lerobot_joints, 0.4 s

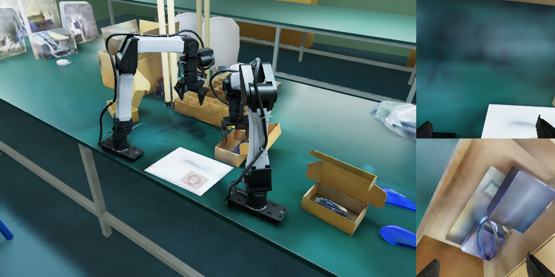R joints 42 103 74 -63 4 8, 240 -107 81, 2 -6 -100, 56 -82 6, 75. L joints -32 101 94 -81 -1 -35, 278 138 176, 4 1 -100, 5 -100 -1, 91. Camera -732 -579 785, 71 44 -55, 53 -85 0
{"right_j1.pos": 41.9, "right_j2.pos": 102.9, "right_j3.pos": 73.7, "right_j4.pos": -62.9, "right_j5.pos": 3.7, "right_j6.pos": 7.7, "right_grip.pos": 82, "left_j1.pos": -32.4, "left_j2.pos": 101.2, "left_j3.pos": 93.9, "left_j4.pos": -81.4, "left_j5.pos": -1.2, "left_j6.pos": -35.1, "left_grip.pos": 100}

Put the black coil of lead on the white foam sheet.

{"right_j1.pos": 42.4, "right_j2.pos": 104.8, "right_j3.pos": 68.4, "right_j4.pos": -57.7, "right_j5.pos": 5.4, "right_j6.pos": 5.6, "right_grip.pos": 66, "left_j1.pos": -32.4, "left_j2.pos": 101.2, "left_j3.pos": 93.9, "left_j4.pos": -81.4, "left_j5.pos": -1.2, "left_j6.pos": -35.1, "left_grip.pos": 100}
